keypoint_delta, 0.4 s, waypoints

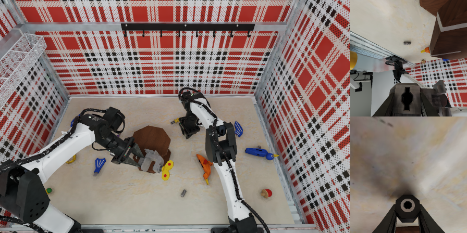R 62 853 581, -14 99 -7, 47 0 -88, 29. L -127 691 350, 70 68 -22, 38 -10 92, 30. Camera 876, 0 77 64, 100 -1 0

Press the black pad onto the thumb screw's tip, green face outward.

R511460457513498501483502551 L500500501488504470511498526
